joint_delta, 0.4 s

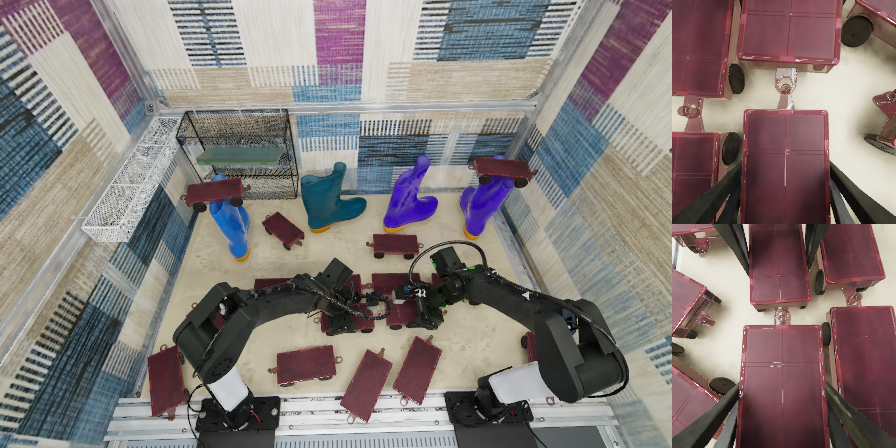R joints 16 83 43 -37 -34 -68, 227 -143 60, 1 58 -82, 100 -3 0, 75. L joints -44 98 54 -23 19 40, 225 14 41, 3 -50 -87, -100 -5 -1, 75. Camera -114 57 879, 63 0 -78, -2 -100 -2

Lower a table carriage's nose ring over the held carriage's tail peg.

R500508500505502497489 L499500500495500497489
